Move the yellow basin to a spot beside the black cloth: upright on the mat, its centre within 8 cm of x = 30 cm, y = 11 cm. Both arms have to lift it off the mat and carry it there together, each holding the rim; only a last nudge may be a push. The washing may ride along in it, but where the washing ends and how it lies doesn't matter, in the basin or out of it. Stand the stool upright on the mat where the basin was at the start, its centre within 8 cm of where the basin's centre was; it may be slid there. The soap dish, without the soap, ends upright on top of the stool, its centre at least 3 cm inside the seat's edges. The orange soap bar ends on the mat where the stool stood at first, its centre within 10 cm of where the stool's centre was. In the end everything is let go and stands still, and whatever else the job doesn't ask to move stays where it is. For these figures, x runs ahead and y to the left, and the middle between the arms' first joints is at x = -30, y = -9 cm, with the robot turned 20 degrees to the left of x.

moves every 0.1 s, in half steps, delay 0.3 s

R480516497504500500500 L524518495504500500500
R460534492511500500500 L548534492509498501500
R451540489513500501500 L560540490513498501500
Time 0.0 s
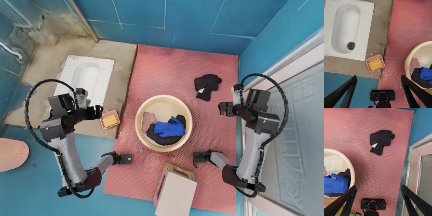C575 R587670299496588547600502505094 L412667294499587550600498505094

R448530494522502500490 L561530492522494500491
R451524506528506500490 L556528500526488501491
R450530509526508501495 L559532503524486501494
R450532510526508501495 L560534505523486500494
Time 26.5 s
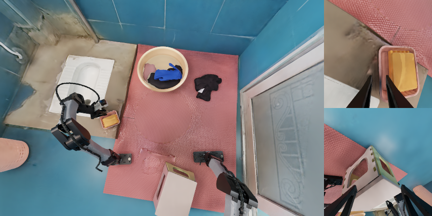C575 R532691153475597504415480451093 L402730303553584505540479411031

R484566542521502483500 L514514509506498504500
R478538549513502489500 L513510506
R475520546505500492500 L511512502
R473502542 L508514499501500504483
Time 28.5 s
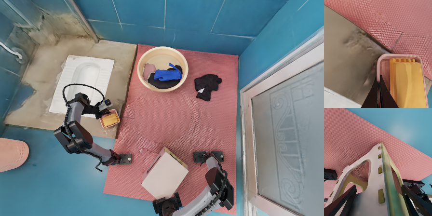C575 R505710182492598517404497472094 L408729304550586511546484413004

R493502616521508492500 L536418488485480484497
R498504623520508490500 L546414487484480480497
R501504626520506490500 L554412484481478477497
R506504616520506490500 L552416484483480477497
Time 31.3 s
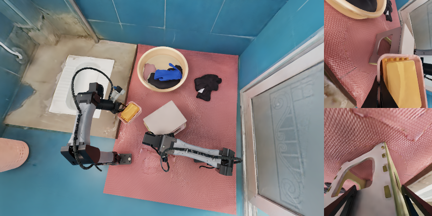C575 R500708259495598521401497488094 L451690301573568507563437455004

R510432481505506502500 L520460497498490484497
R508434499504508505500 L514464497499492485497
R511434502504506505500 L510466494501496485497
R517446500503506501500 L512466491501498487497
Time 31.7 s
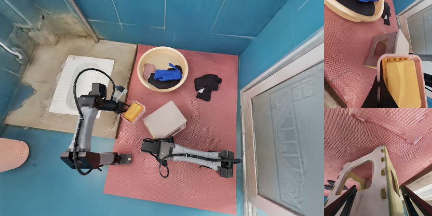C575 R500706254495597525401499486094 L456686301574567510564435460004

R515448499 L512466491501498487497
R512456498502504499500 L510468492502498489497
R512462498502504499500 L506474493501500491497
R512470498 L503484497500500494497
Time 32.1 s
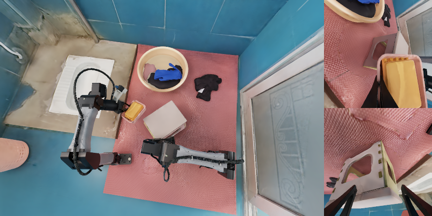C575 R499697254491596527401494488094 L457686301575566511564434462004

R510470498502504499500 L500492500
R508470499 L499496503
R508474499500502500500 L499498503
R508474499500502500500
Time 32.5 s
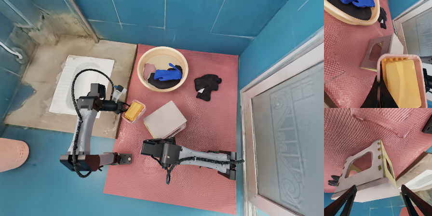C575 R500692254490596528401493489094 L458683300578562512561431461004

R506474500501502502500
R506478500
R506484500
R506488500
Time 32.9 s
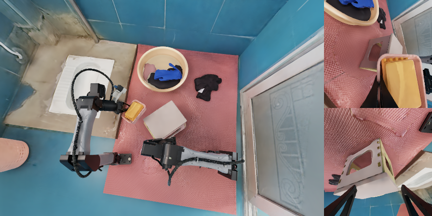C575 R500689254489595528401492489094 L458682300578561512561431461004

R506488500
R506488500
R504488500
R504490500
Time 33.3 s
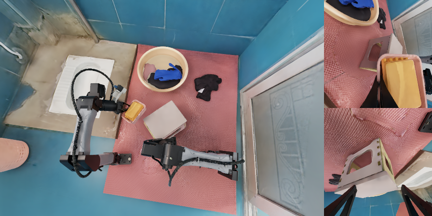C575 R500688254489595528401492489094 L458682300578561512561431461004

R503494501
hold
hold
hold
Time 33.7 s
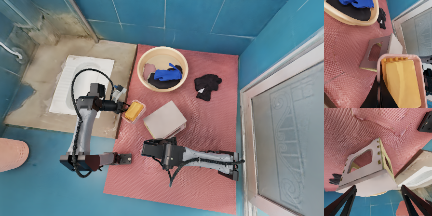C575 R500686254489595528401491489094 L458682300578561512561431461004

hold
R522496491498506501500 L520502501502504506497
R547492484497510503500 L540500499505508509497
R574490487496516506500 L565500496513514518497
R593494490493522505500 L579500500520516524497
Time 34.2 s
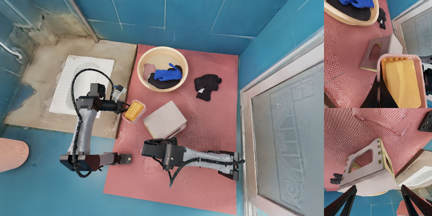C575 R501686254489595528401492490094 L458682300578562512561431461004

R595500502491528505500 L581498503526514529497
R592508510489532504500 L579494510531510531497
R590516517487538505500 L576494514533508530497
R586520518485538506500 L576494518535508529497
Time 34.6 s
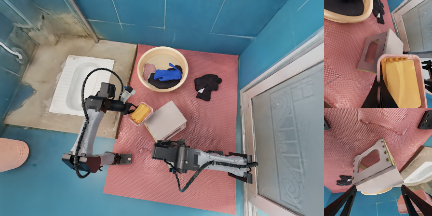C575 R512682252485595529401486497094 L470683297574567505561436452004

R584522517485540506500 L575498523535508529497
R582524518485540506500 L577502526535508529497
R580526519485542506500 L577510526537508529497
R579526521485544506500 L574514525539508528497
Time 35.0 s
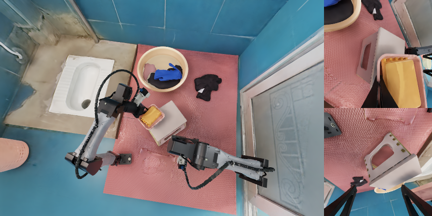C575 R527682256487595529403481517094 L485681295565576507562452438004

R574526525485546506500 L553528527533506519497
R571526528485548506500 L533536530528504513497
R569524534484548504500 L515538533522500507497
R566522537486546503500 L505542530517498504497
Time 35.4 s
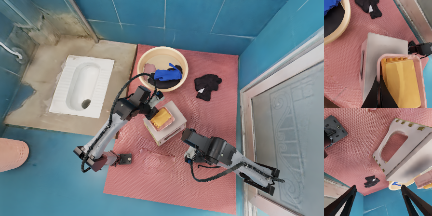C575 R542683261489595529412477541094 L498684293555583510560469426004

R561520541486542503500 L503534525513498501497
R560518544486540503500 L504528522513498501497
R557516547486536503500 L502522521513498501497
R554514552488534502500 L498522516512498504497
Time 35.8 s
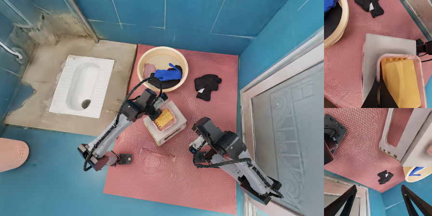C575 R555683268496596529430477567094 L501689295552584513560475424004

R551508555491530505500 L491520516510498505514
R552502557494530507500 L487518516509496507510
R553502561495530510500 L482492513509496507507
R556504562495530510500 L480468510509498507500
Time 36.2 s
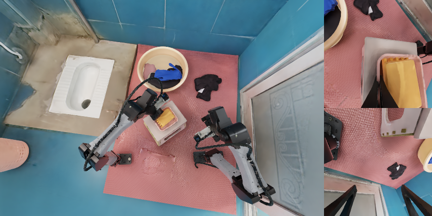C575 R567685275504597524450482585094 L503691296555582514558474423005

R555508560496530512500 L479442502509498507500
R555508558499530513500 L480426497509498507500
R531508542501518513500 L480454497507496508500
R519508533502512512500 L485480478511496517537
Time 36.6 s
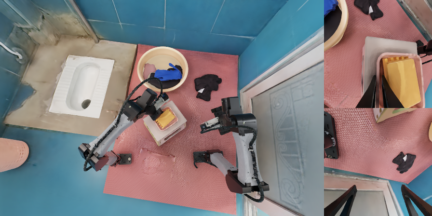C575 R579685283508598519470484594094 L502688296555582515558475423014

R513506527502508512500 L489502466514496525537
R513506527502510512500 L493496460518496525520
R510508526502508510500 L489488472518494519500
R502508521501502508500 L483484483518490514532
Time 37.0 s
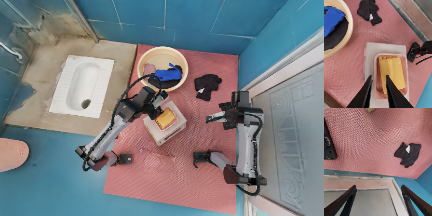C575 R586685288507598518484484597094 L502680294554583517558478422040

R496508517501500508500 L483486489518490513532
R495506515501498508500 L488486490518492513517
R495508515501498508500 L489488489517492511500
R495508515501498508500 L488488492516492509500
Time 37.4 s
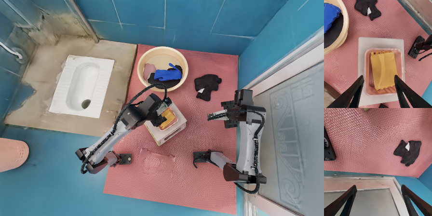C575 R588685290507598518488483598094 L503680288547586520558487420073

R496506512 L489484494518492508500
R497504508 L489486494518492508500
R497502503 L488488496516492507500
L486490503513492506500
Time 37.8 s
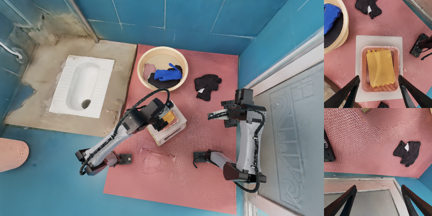C575 R588686291504598518489483598094 L504679284543587523559492419082

L484492508510492505500
L484492508510492503500
L486490508510494503500
L488490509511494502500
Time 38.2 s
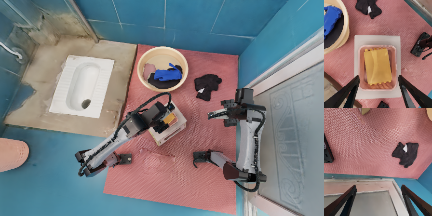C575 R587686292502598519488482598094 L504679282541588525559495419082

L490492506509496501500
L493496505506496500500
hold
L503506503
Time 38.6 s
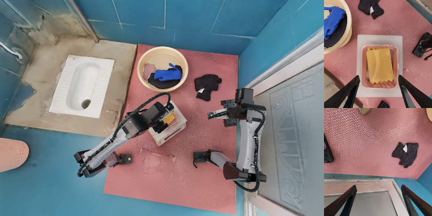C575 R587686292502598519488482598094 L503678283540587528560498420082

L505504502
L507502502
L504502500
hold
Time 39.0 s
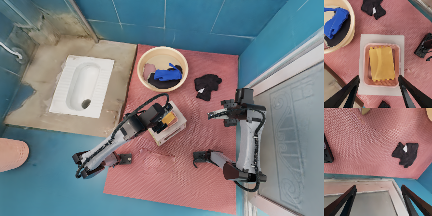C575 R587686292502598519488482598094 L502677283539587531562500421082

hold
hold
hold
L511508500
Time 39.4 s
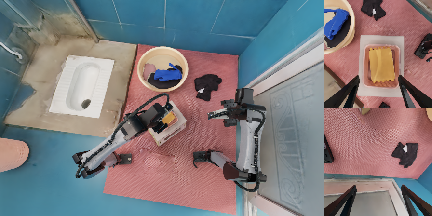C575 R587686292502598519488482598094 L502677283539587531562500421082

L517516500498498501500
L524524501498496501500
L527530503499494503500
L524540512499494503500
L522544517499494503500
L519546523
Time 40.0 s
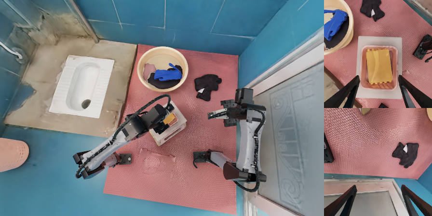C575 R587686292502598519488482598094 L504678282540586531562499421082

L521542522
L515538518
L510532515
L506528510501498502487
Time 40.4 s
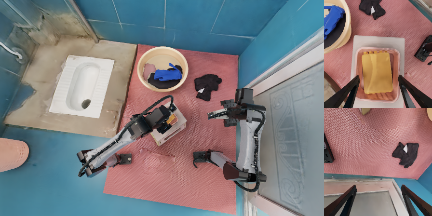C575 R587686292502598519488482598094 L507684283539587531563499422082

L503526507501500502487
L503518507501500502491
L502512506
L502506506501500502460
